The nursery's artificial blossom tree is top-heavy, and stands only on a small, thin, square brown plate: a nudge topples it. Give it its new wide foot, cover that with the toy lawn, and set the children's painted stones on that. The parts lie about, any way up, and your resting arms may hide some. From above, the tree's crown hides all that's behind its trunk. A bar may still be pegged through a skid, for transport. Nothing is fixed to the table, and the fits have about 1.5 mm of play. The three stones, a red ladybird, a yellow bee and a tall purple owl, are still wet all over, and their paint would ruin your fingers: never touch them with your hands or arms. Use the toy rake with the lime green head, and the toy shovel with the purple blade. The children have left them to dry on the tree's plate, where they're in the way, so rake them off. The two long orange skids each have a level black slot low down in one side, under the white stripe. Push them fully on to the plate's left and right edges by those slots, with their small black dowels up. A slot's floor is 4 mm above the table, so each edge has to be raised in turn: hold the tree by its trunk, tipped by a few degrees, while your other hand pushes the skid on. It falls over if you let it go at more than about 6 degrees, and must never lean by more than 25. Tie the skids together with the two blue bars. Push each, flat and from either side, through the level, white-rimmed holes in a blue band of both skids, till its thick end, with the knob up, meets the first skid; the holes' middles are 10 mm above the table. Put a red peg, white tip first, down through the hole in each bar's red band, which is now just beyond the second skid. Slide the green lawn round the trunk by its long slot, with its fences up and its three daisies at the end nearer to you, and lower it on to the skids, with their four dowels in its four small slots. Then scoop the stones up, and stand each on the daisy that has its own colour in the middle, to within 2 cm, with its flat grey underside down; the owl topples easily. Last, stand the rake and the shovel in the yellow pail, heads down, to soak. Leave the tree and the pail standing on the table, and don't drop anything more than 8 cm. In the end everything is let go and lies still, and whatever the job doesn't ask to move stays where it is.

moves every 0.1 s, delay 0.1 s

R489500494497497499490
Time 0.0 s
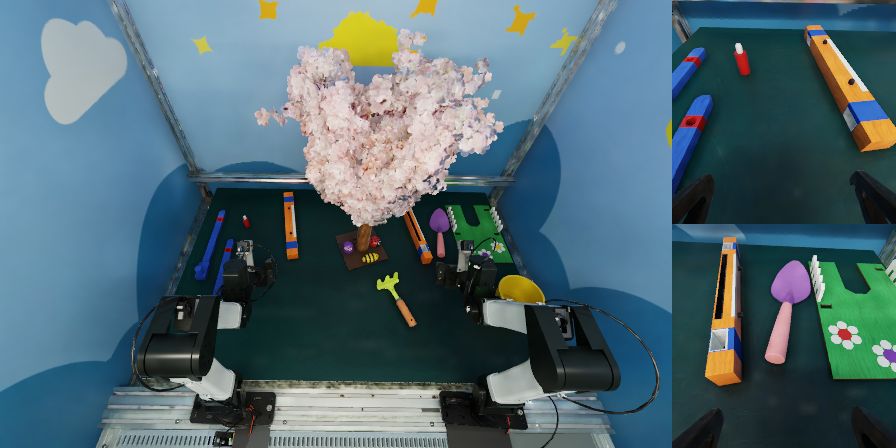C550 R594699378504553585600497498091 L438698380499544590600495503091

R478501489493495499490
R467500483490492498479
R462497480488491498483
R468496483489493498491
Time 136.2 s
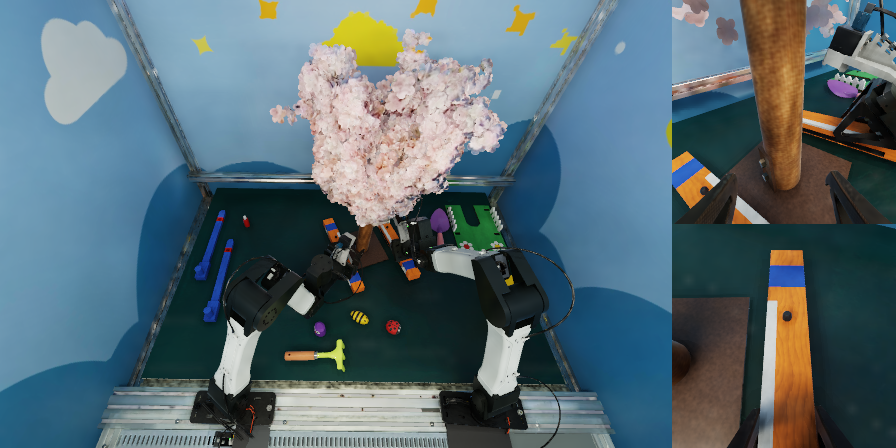C550 R553706403478570568595499531036 L517689389558509581581505442060

R483494520508496504490
R486496516508496504490
R488498513507497503490
R488500511507497503490
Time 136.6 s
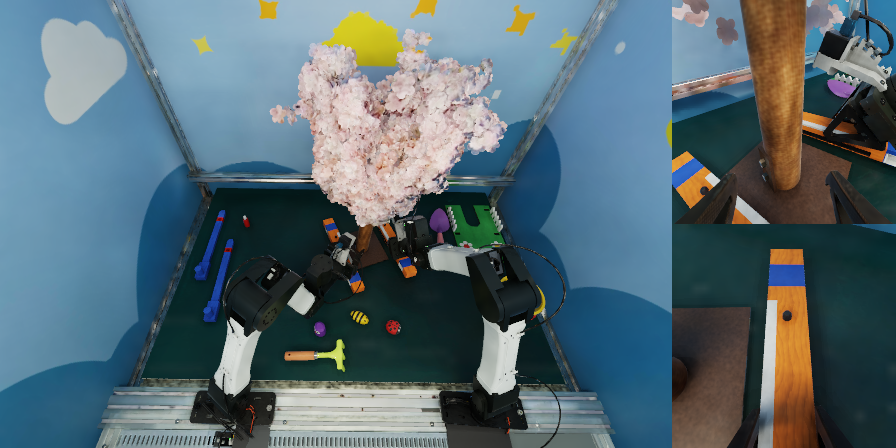C550 R551707405478569569595499531036 L517689389558509581581505442060

R489502511506497503490
R489503510506496503490
R490502508505496503490
R490501507505496503490
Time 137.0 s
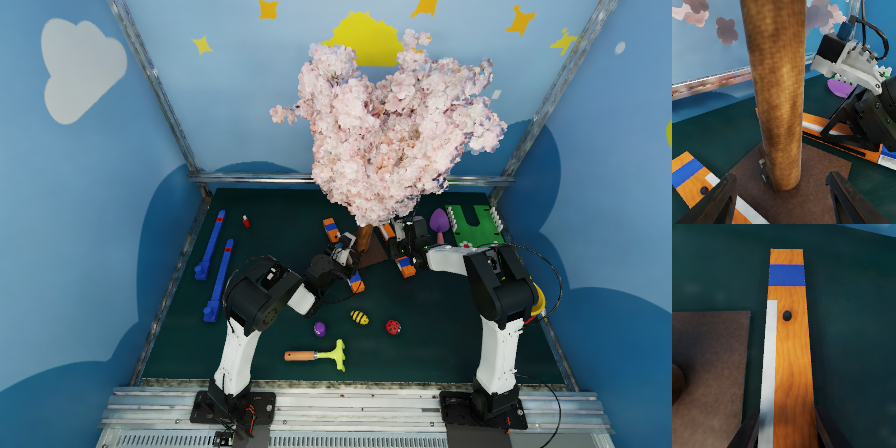C550 R551708407478568570595499531036 L517689389558509581581505442060

R490501506504496502490
R491501506504496502490
R491501506504496502490
R491501506504496503490
R491500505504497502490
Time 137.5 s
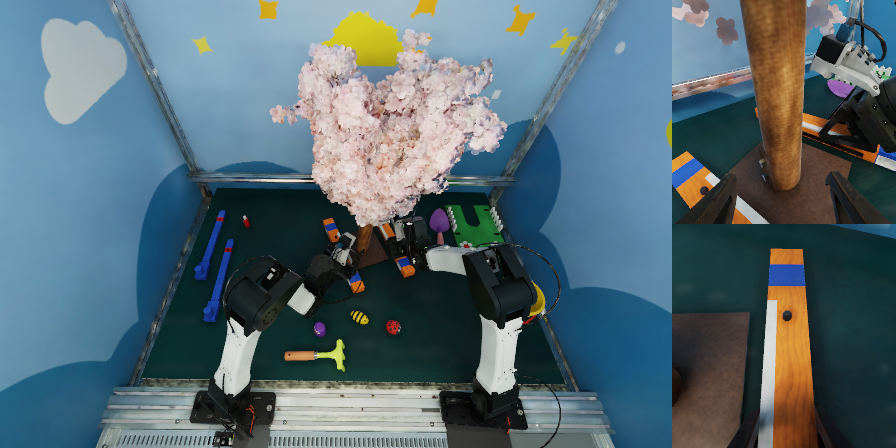C550 R550708407477567571595499531036 L517689389558509581581505442060

R493499503503497502490
R493499503503497502490
R493499503502497501490 L508501511
R494500502 L514502520
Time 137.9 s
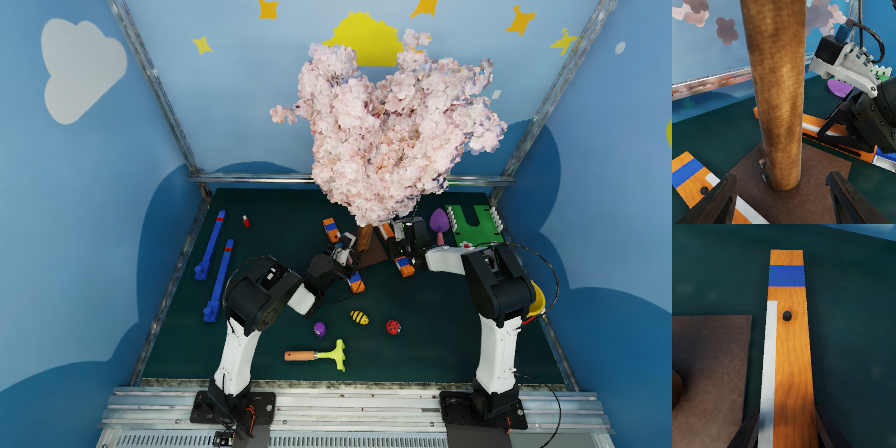C550 R550708408476566571595500532036 L517688389558509581581505442060

R496500501 L513503519
R496500501500499500490 L511507517
R497500500 L509509514498500502500
R498500500498500499490 L511508516
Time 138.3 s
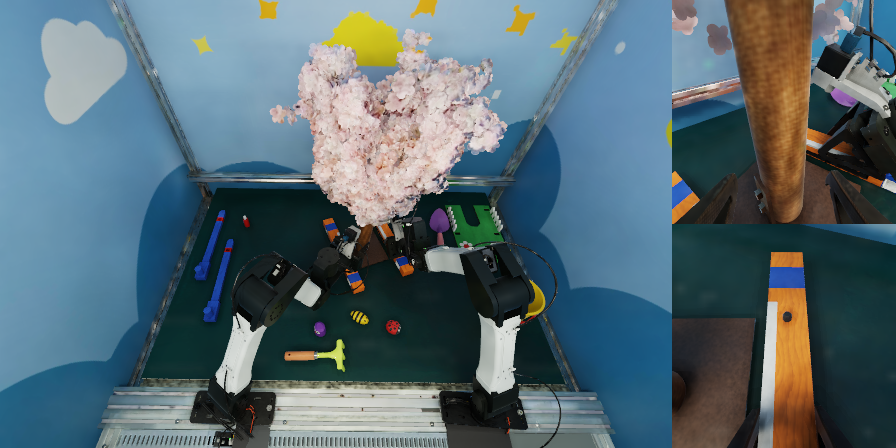C550 R549708408475565572594500533036 L522687396558507581581505442060

L508508513
L506508510
R500501498 L505507508
R501501498 L504507508
